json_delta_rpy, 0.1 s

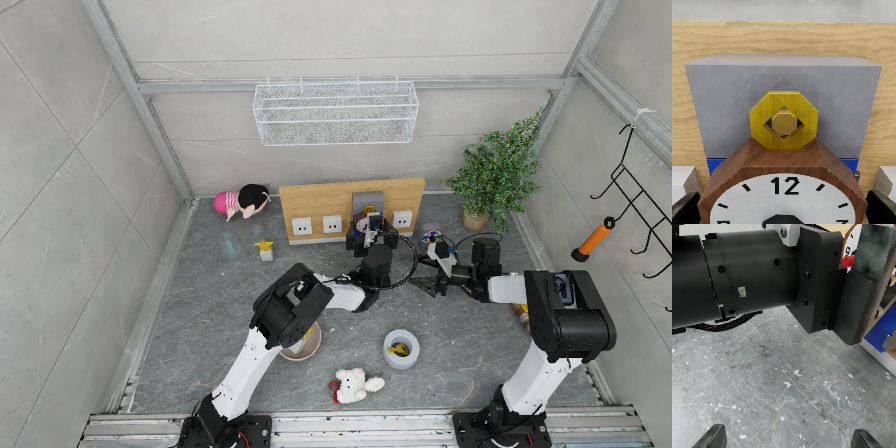R 360 -156 102, 33 91 -25, 94 -34 0, 66. L 482 -40 151, 100 6 1, 6 -100 0, 94. Camera -132 49 879, 65 0 -76, -1 -100 -1

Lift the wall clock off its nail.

{"right": {"grip": 0.69}, "left": {"grip": 0.90}}
